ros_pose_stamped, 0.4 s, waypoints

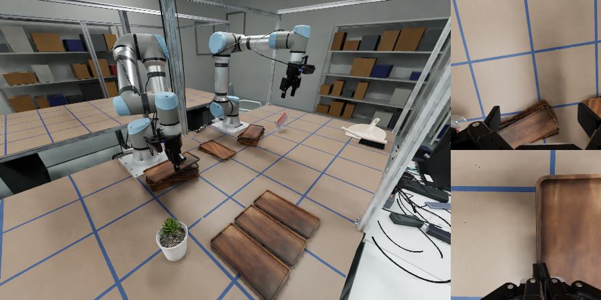R 347 -374 123, 0 0 -100, -100 -3 0, 6. L 505 267 354, -6 -4 -100, -12 -99 5, 87. Camera 958 -691 592, -61 62 -50, 72 70 0
right_pose: {position: {x: 0.3470, y: -0.3737, z: 0.1231}, orientation: {x: 0.719, y: -0.695, z: 0.001, w: 0.002}}
right_gripper: {position: 0.0059}
left_pose: {position: {x: 0.5047, y: 0.2671, z: 0.3540}, orientation: {x: 0.998, y: -0.058, z: -0.028, w: 0.021}}
left_gripper: {position: 0.0874}

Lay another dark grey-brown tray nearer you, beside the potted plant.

right_pose: {position: {x: 0.4319, y: -0.3490, z: 0.1257}, orientation: {x: 0.904, y: -0.427, z: 0.001, w: 0.001}}
right_gripper: {position: 0.0003}
left_pose: {position: {x: 0.5048, y: 0.2671, z: 0.3540}, orientation: {x: 0.998, y: -0.058, z: -0.028, w: 0.021}}
left_gripper: {position: 0.0875}
